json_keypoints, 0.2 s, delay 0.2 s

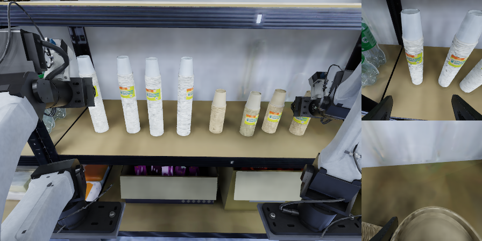R 370 -418 99, 89 -8 -44, -10 -100 0, 68. L 213 300 221, 92 7 -39, 8 -100 0, 78. Camera -252 26 430, 84 0 -53, 1 -100 1
{"right": {"points": [262.8, -407.5, 152.2, 374.1, -374.0, 99.1, 365.6, -461.3, 98.8]}, "left": {"points": [102.6, 291.3, 267.1, 216.8, 251.2, 220.8, 209.0, 348.7, 220.5]}}

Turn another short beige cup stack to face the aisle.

{"right": {"points": [257.3, -403.0, 153.2, 370.3, -384.5, 100.9, 357.0, -459.6, 101.1]}, "left": {"points": [102.6, 291.1, 267.0, 216.8, 250.8, 220.6, 209.0, 348.8, 220.4]}}
